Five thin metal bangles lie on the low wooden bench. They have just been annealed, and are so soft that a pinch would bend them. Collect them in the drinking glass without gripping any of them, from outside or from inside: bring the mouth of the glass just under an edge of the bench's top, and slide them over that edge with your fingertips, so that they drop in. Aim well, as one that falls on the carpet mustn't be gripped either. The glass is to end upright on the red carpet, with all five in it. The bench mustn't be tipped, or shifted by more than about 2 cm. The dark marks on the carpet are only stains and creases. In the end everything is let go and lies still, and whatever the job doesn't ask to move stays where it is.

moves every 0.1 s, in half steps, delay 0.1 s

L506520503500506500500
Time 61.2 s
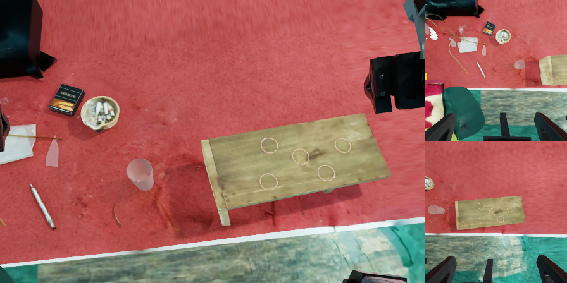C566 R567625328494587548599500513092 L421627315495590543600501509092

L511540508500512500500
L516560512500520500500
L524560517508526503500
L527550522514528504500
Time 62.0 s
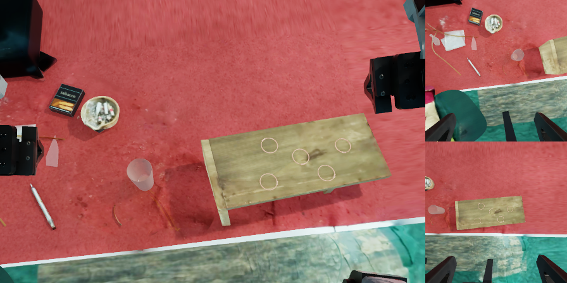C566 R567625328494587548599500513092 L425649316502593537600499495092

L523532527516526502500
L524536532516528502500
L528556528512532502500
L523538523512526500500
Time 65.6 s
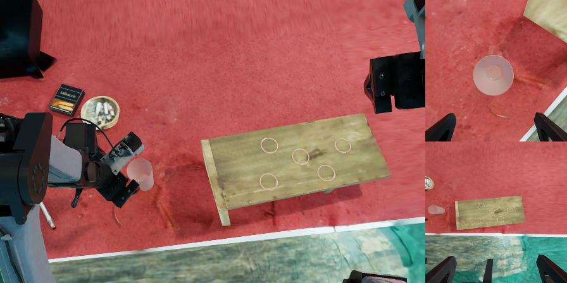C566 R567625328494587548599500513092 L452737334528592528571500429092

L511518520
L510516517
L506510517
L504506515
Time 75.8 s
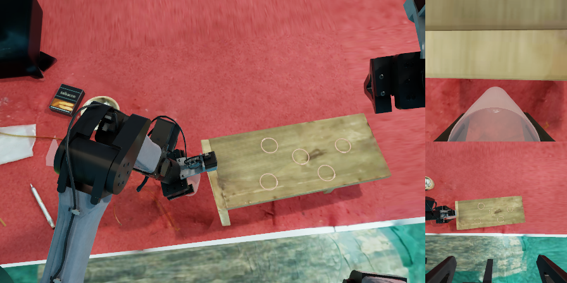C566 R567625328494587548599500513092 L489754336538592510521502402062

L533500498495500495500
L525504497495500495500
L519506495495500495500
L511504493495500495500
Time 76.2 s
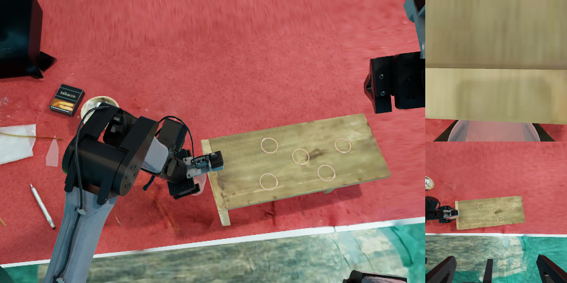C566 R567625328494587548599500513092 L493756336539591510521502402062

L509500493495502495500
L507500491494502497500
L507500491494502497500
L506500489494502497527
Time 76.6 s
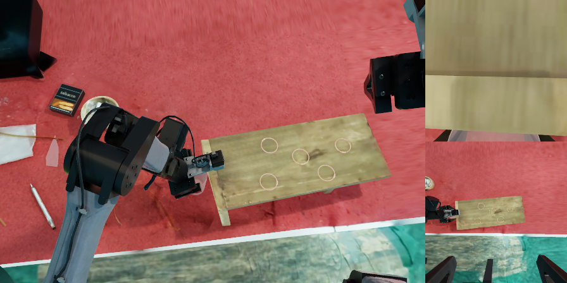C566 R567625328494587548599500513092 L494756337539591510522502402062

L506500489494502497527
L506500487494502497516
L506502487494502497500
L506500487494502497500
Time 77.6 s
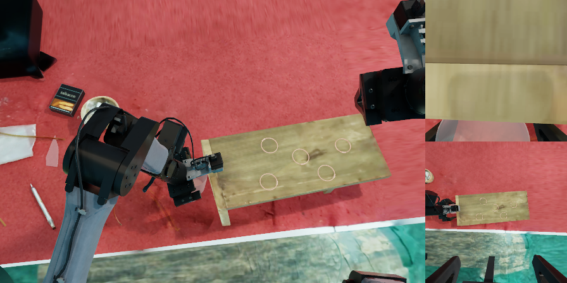C566 R564635326491590544599502515080 L493755335539592509522500402088

R479556521517500494489 L482404500501504494500
R478558525519502493489 L479412491499504496500
R479562523519502495494 L477420479495506495500
R487536524519504495500 L483438474492506497500
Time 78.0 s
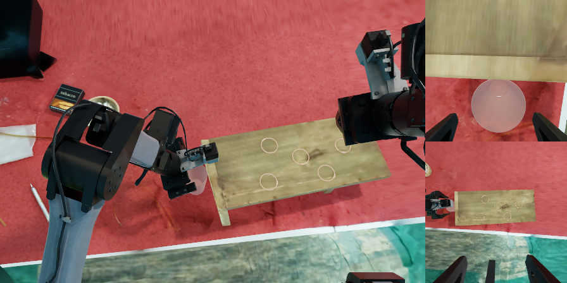C566 R559649326491589544598500519068 L490744337539591512523503403088

R488534527519504495488 L474438472493500495500
R484540528519504495488 L462438469495494495500
R477562521517502494494 L450432467495490495500
R485542520515502496500 L463440479497492495500
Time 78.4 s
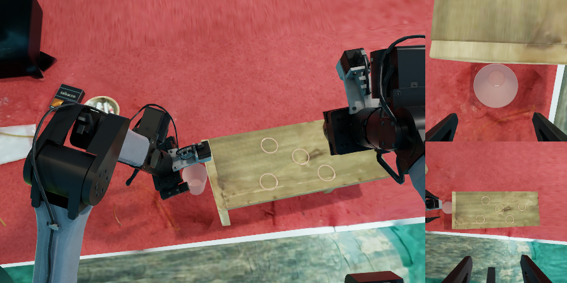C566 R555659327492589546598498520056 L485738335538592512526502403088

R487538524519504496489 L462450483497488495500
R484538528521504497489 L453462473497482495500
R477560523517500496494 L438468465495474495500
R483540522515502496500 L451470477497478495500
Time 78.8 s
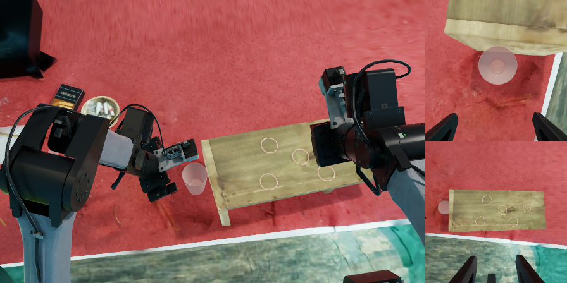C566 R551670327492588547597497522045 L478735332537592513533500406088

R484540528517504496489 L456466494503476494500
R480550530517504496489 L456464498507474495500
R477572523513502496494 L443464490505470497500
R483554520511502495500 L452466496506476497500
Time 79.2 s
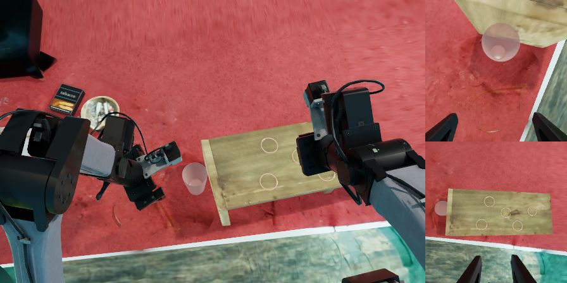C566 R548680327492587549597495524035 L469734329536592516545498411088

R482546528515504496488 L452468499506476497500
R480548532519504496488 L450468495506474499500
R474568527517502496494 L439468492506470499500
R483552522514504498500 L452470496506476499500
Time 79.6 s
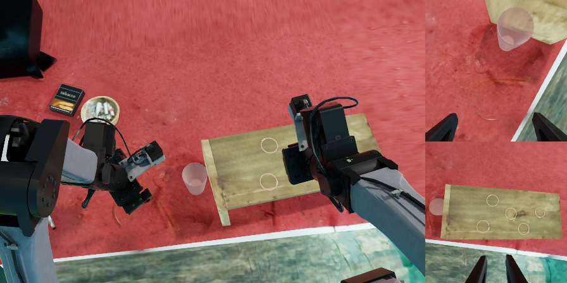C566 R544692327493586550596493526023 L461732327534592520557497418088

R482546528516504498489 L450470497506476499500
R477544533520504499489 L448472493506474499500
R474564529517502496494 L437470487506470499500
R481548522514502498500 L451472491506476501500
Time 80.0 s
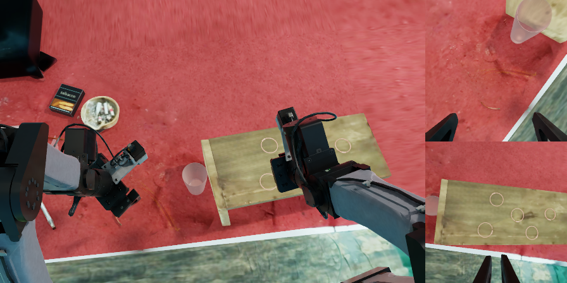C566 R540703328494586550596491528012 L453731326531592525567498426088

R482544528518504498494 L450472495506476501500
R478544531520504501494 L445472492506474501500
R474564525516502498500 L433472487504468501500
R481570522514502498496 L424472484504464501500
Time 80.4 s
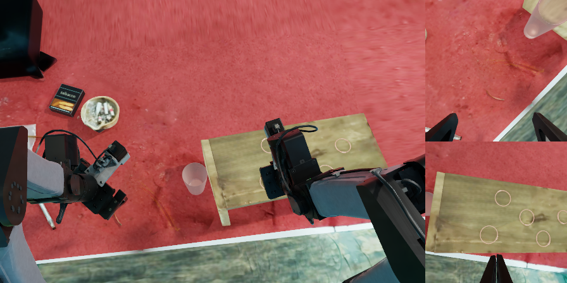C566 R537714328494586551595489529003 L444730325526592529577498436088

R486560526518504500500 L427472484506466501500
R490540527520506503500 L443474486506472501500
R493528525518506502500 L459476490504480501500
R495522524516506502500 L473478494504486501500
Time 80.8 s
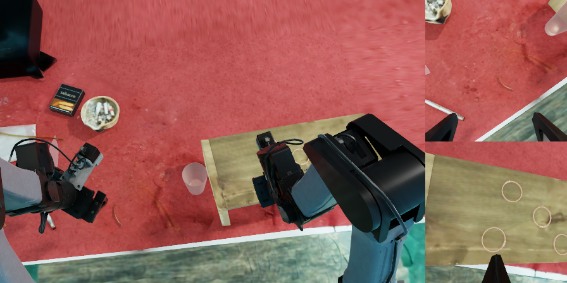C566 R535726328495586551595488530000 L434729323521592533586498449088

R497524520514504502500 L478478495504488501500
R498522516512504500500 L481478493504490501500
R498514518512504500500 L487480494504492501500
R498510518510504499500 L493480495504496501500
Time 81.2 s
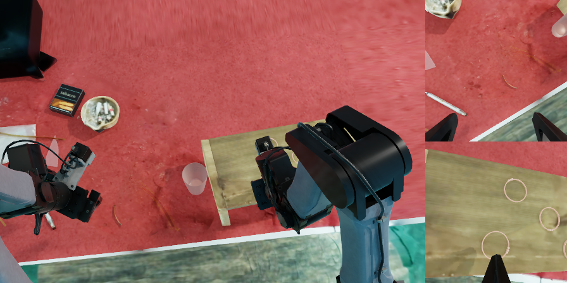C566 R535732329494584553595488530000 L430729323519592534589499455088

R498510518510504499500 L497482495
R498512518508504499500 L497482495
R498512518508504499500 L497482495
R497508520510504499500 L497482495
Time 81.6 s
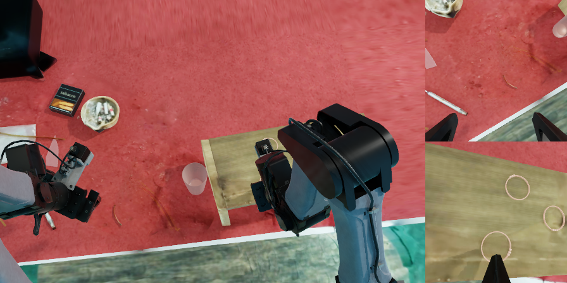C566 R535735329494584554595488529000 L429728323519592534589499455088

R497502520510504499500 L497482495
R498498518508504499500 L497482495
R498496518508504499500 L499484496
R498496516508504499500 L500490498
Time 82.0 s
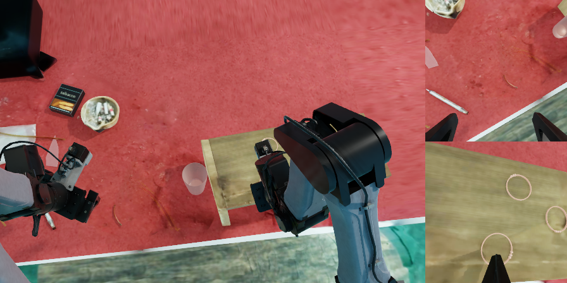C566 R535736329494584555595488529000 L429727323518592536590500456088

R498496516508504499500 L503496496
R498498514506504499500 L503500496
R500498514506504499500 L503500496
R500498512506504499500 L503500496
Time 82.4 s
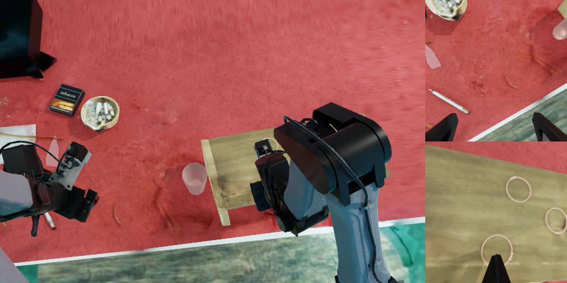C566 R535736330493583555595488529000 L429726323518591537590500456088

R500498512506504499500 L503500496
R500500512506504499500 L503500496
R500500512504504499500 L503500496
R500500512504504499500 L503500496
R500500512504504499500
R501500510504504499500
R501500510504504499500
R501500510504504499500
R501500510504504499500
R501500510504504499500
R501500510505504497500
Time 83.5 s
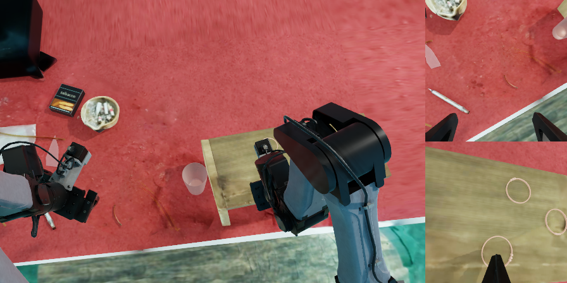C566 R535735330493583556595488529000 L429726322518591537590500456088

R501500508
R499498504
hold
hold
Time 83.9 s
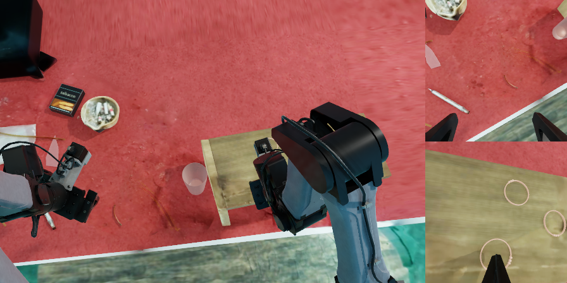C566 R535736331495582557595487527000 L429726322518591537590500456088

hold
hold
R500506502
R500514502
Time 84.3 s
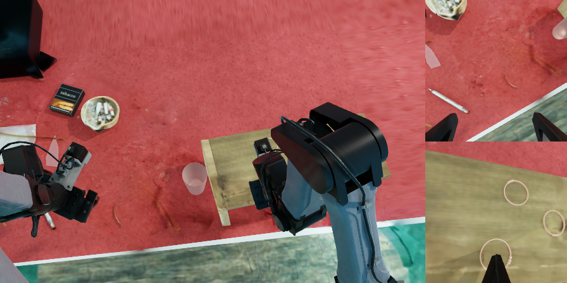C566 R535736331496582557595486527000 L429726322518591536590500456088

R498522500
R498522500
R498520500
R498516500
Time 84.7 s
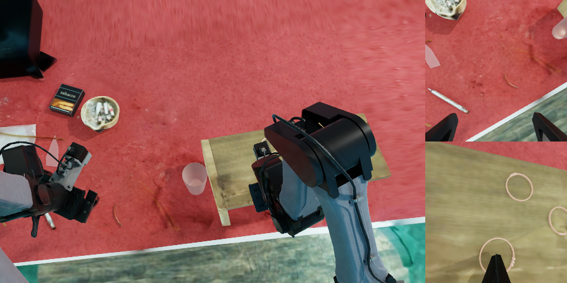C566 R535739330496583556595486527000 L429726322518591536590500456088

R500516498
R501514494
R492512497502498502500
R486512498498494502500
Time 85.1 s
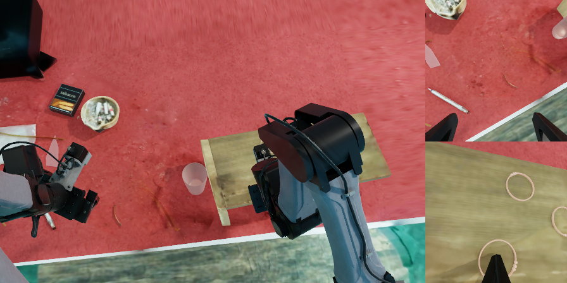C566 R535741331496581559595486527000 L429726322518591536590500456088

R465510505496490501500
R445508517498484502500
R431508519498482502500
R431510517496480501500
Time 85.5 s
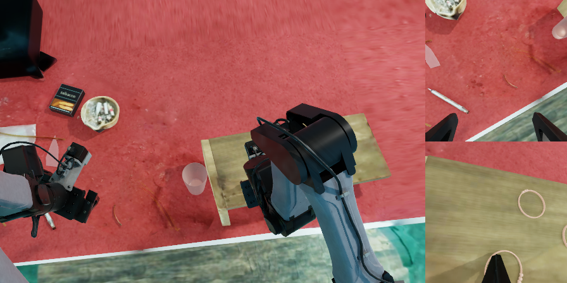C566 R528740336491577563595486530000 L429726322518591536590500456088

R436514513496480499500
R436516511494480497500
R434520499494478497500
R433520491494476497500
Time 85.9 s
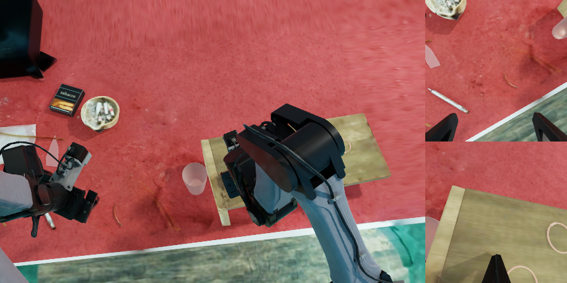C566 R516739342484574566592488536000 L429726322518591536590500456088

R436522477493476495500
R437522471493476495500
R438520469493474495500
R438520469495476495500
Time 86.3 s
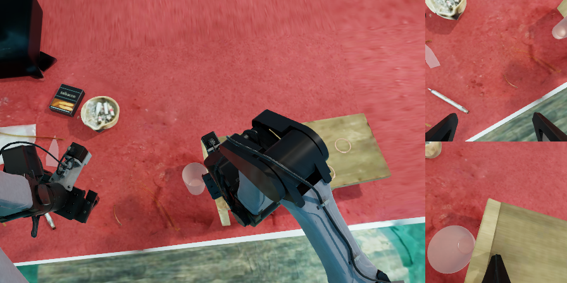C566 R504739341476572565589488545000 L429726322518591536590500456088

R440520470495476495500
R438520469495476495500
R437516471497476495500
R437512471497474495500
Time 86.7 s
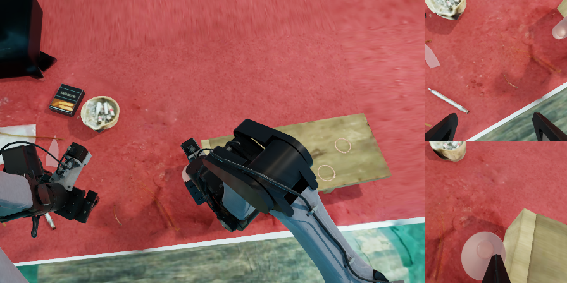C566 R494739339470571564585489552000 L429726322518591536590500456088

R459482478493480493500
R476452485491484491500
R504422499487492490500
R516392512491496493500
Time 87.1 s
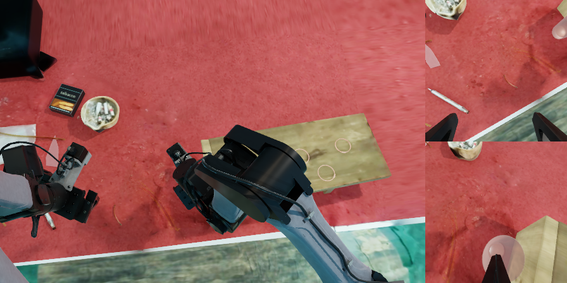C566 R486737336467572561580487558000 L429726322518591536590500456088

R550424517489502492500
R587478512484506488500
R608522505478508483500
R580528489478502485500
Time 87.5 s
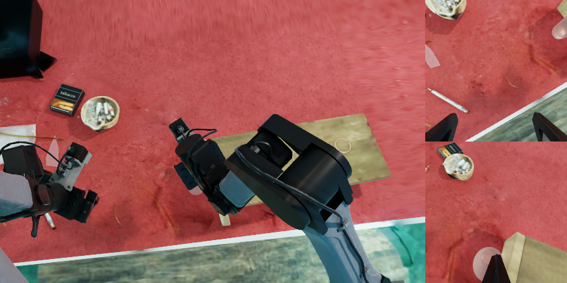C566 R491724343470571564584488553000 L429726322518591536590500456088

R565514495483500492500
R562504504487502494500
R577502511487504494500
R564498507488504496500
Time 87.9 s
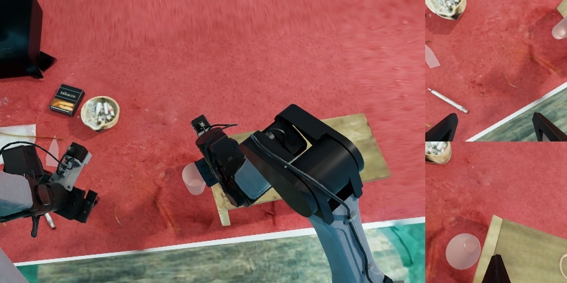C566 R503728345478577561587487548000 L429726322518591536590500456088

R562496506488502496500
R562498506488502498500
R575500510488504496500
R560498504490502499500
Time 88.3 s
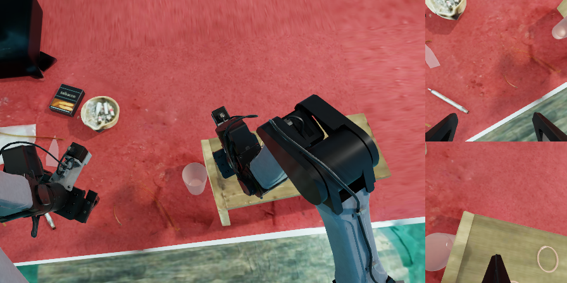C566 R513729349484578560590486542000 L429726322518591536590500456088

R560498502488502496500
R560500504488500498500
R568500507486502498500
R557498508488502498500
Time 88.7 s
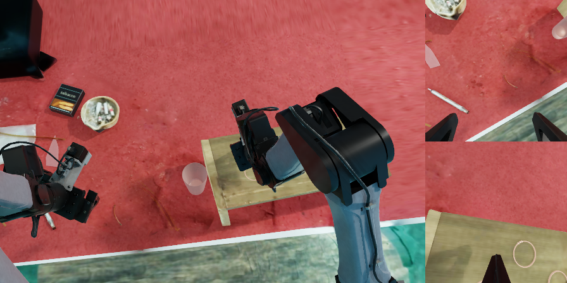C566 R526730353490580559593486535000 L429726322518591536590500456088

R542506504490500499500
R524512503492496501500
R520516505492494501500
R520522505492496501500
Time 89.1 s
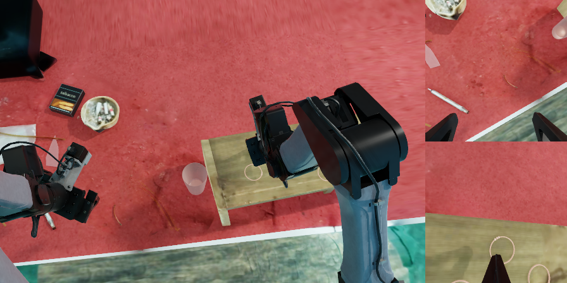C566 R534731355495582557594485530000 L429726322518591536590500456088

R518524500492496501500
R506526497492494501500
R498524498494492503500
R496522499495492503500
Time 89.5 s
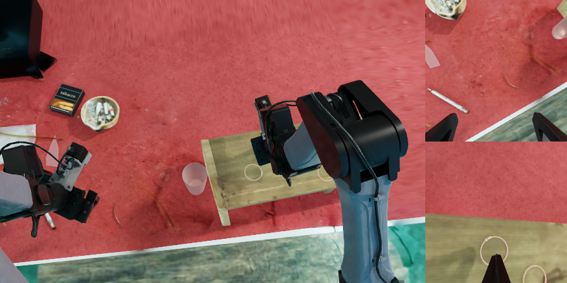C566 R537734355497583556595484528000 L429726322518591536590500456088

R496522499497492504500
R495520503499492504500
R493514505499492504500
R493506507501492506500
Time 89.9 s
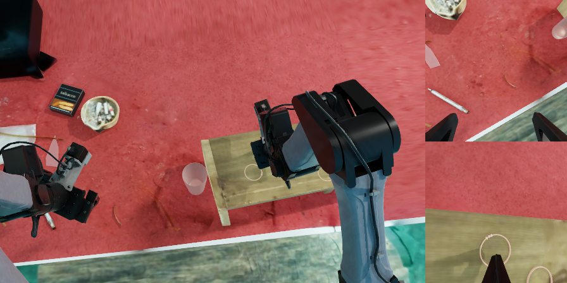C566 R537738354498584554594484529000 L429726322518591536590500456088

R493500509501492506500
R493500507501492506500
R495502505499492504500
R494504503499492504500
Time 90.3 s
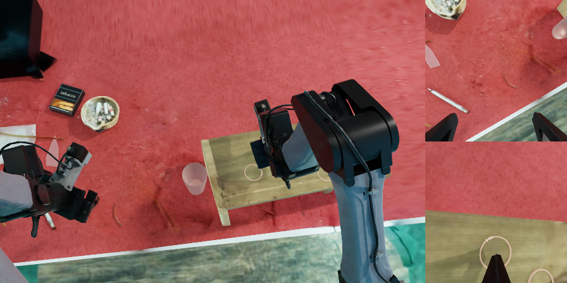C566 R537738355497583555594484529000 L429726322518591536590500456088

R495504503497492504500
R495504503497492504500
R494504503497492504500
R496504501497494504500
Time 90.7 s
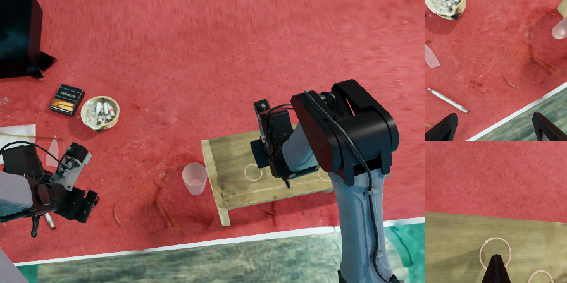C566 R537738355497583555594484529000 L429726322518591536590500456088

R496504499497494504500
R496506499497492506500
R494506499497492506500
R494504499497492506500
R494504499497494504500
R496504499497494504500
R496512499497496504500
R496520499497498506500
R496526499
R498526502499500506500
R496522501501500506500
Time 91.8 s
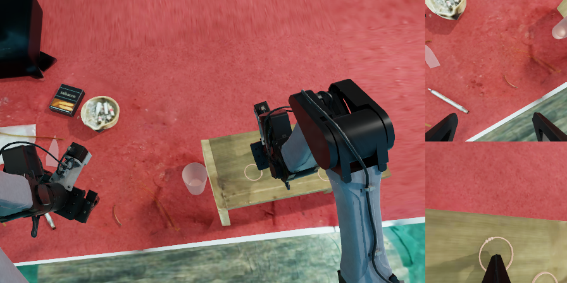C566 R537741355497584554594484529000 L429726322518591536590500456088

R496520501503500506500
R496516499503500506500
R495516495
R484514482497496504500
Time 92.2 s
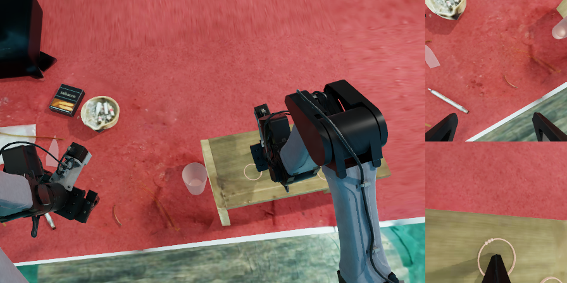C566 R537743355497582557595485528000 L429726322518591536590500456088

R472512472495492503500
R451510459497486504500
R437508447499484504500
R431506440499482506500
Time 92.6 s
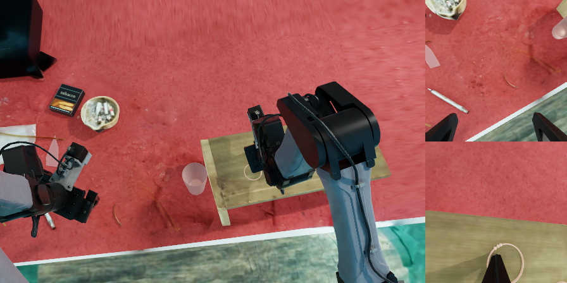C566 R532742354493581559594485531000 L429726322518591536590500456088

R432506438499484506500
R436506439499484504500
R438508439499486504500
R439508443499486504500
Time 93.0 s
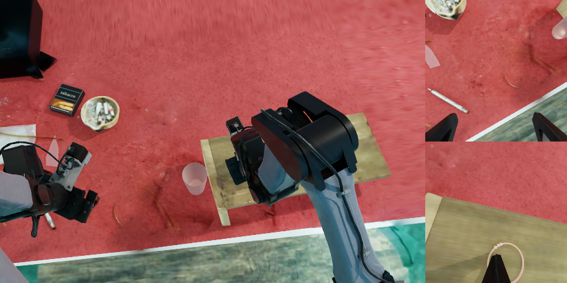C566 R521741349486578561591486539000 L429726322518591536590500456088

R442510450499486504500
R445512456498486502500
R449516461498486502500
R446516466498484500500
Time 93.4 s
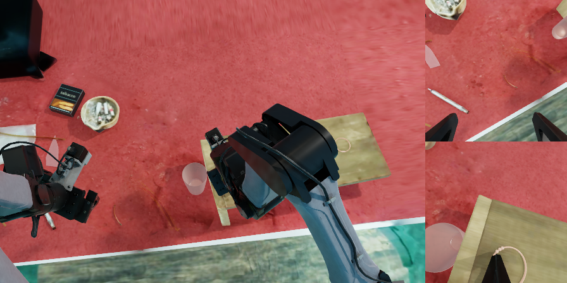C566 R507740343478575563587487547000 L429726322518591536590500456088

R442518470496482501500
R436520469496480501500
R436518469496480501500
R438518469496480501500
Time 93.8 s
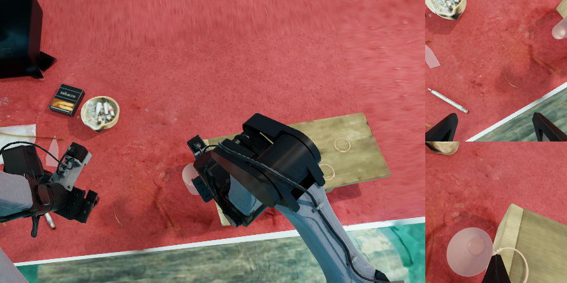C566 R498740340472573563584486553000 L429726322518591536590500456088

R435516473496482501500
R448486481494486499500
R464460485492490497500
R491430493491496495500
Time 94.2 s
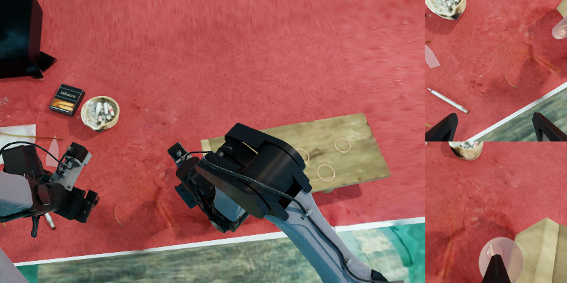C566 R487740337466572561579487560000 L429726322518591536590500456088

R501394504492500497500
R536410505490508497500
R577454494485516492500
R607500484480520485500
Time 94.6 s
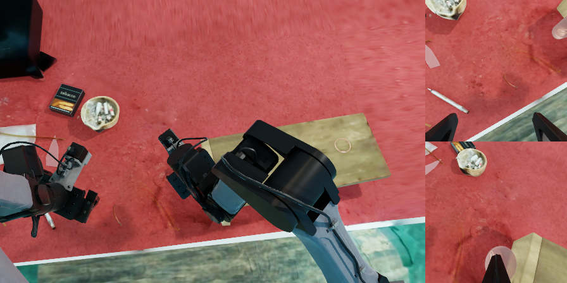C566 R485725339464570562579488560000 L429726322518591536590500456088

R620522480476522483500
R611512485482522487500
R604500494485522492500
R573494496491516495500
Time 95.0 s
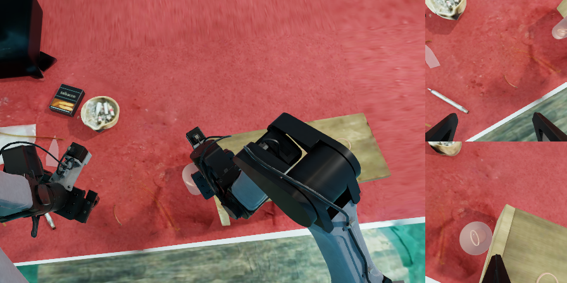C566 R501728337477578558585487551000 L429726322518591536590500456088

R573494494491516495500
R580496491489518494500
R590498490487520494500
R576496492489516494500
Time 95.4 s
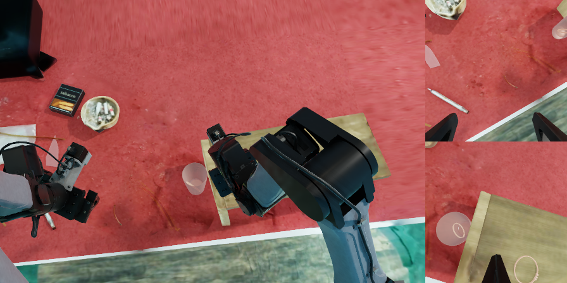C566 R512729338484581557589487543000 L429726322518591536590500456088

R560508490491512495500
R546514486490508497500
R544520486490506497500
R544524486492506497500
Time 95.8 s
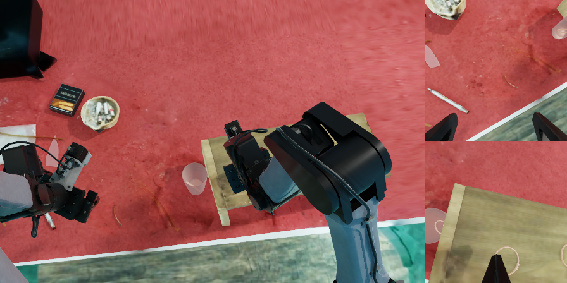C566 R520729339490582556592486537000 L429726322518591536590500456088

R537526483492504497500
R523528481492500497500
R514526484494498497500
R512526487
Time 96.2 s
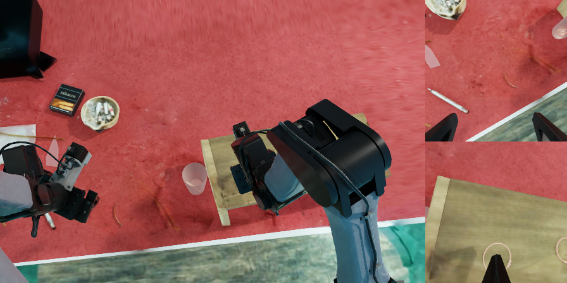C566 R524732339493583555593486534000 L429726322518591536590500456088

R510526489
R509524491
R507516495
R505510497
